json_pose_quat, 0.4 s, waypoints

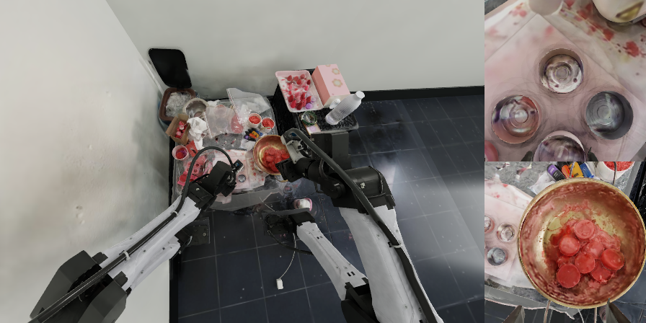R 232 -186 194, 46 18 -87, 35 -94 -1, 59. L 221 14 34, 33 -40 -85, -77 -64 0, 37. Camera 112 2 654, 28 -8 -96, -11 -99 5
{"right": {"position": [0.232, -0.186, 0.194], "rotation": [0.048, -0.952, -0.170, -0.248], "gripper": 0.059}, "left": {"position": [0.221, 0.014, 0.034], "rotation": [0.116, 0.871, -0.410, 0.244], "gripper": 0.037}}

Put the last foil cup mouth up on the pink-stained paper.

{"right": {"position": [0.232, -0.187, 0.194], "rotation": [0.044, -0.954, -0.169, -0.245], "gripper": 0.060}, "left": {"position": [0.216, 0.017, 0.027], "rotation": [0.114, 0.874, -0.407, 0.238], "gripper": 0.032}}
